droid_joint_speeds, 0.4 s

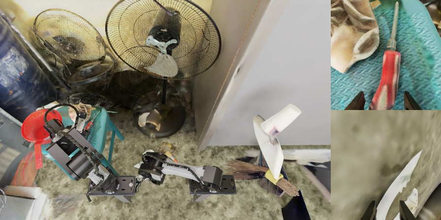R joints 70 202 97 49 20 -63, 188 115 23, 50 37 -78, 63 47 62, 31. L joints 49 85 36 -15 28 61, 257 401 484, 61 -3 -79, -26 -95 -16, 51. Camera -171 0 1386, 52 -2 -85, -1 -100 1

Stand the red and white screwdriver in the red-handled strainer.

[0.00, 0.00, 0.00, 0.01, 0.00, 0.00, 0.67, 0.00, 0.00, 0.00, 0.00, -0.01, 0.00, 0.46]
